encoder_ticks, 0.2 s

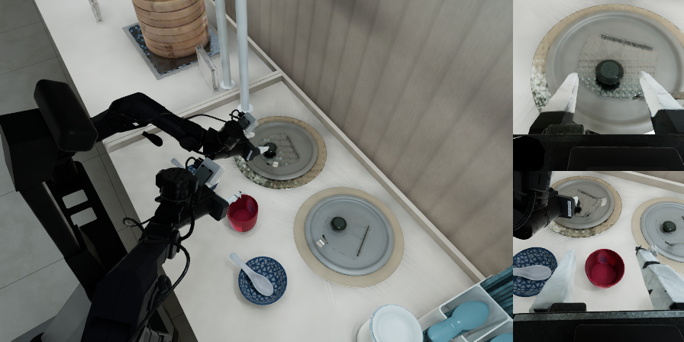R joints 46 79 -41 -16 -30 8, 316 -156 211, 87 21 -45, 24 -97 2, 61. L joints -41 141 -107 -8 41 -18, 527 7 74, 89 3 -46, 3 -100 0, 63. Camera 113 -559 920, 33 47 -82, 81 -59 -1
2568,2946,1585,1863,1706,2143,61,1582,3654,830,1956,2509,1839,63

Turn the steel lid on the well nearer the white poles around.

2572,2907,1592,1865,1706,2133,63,1577,3670,804,1968,2514,1835,63
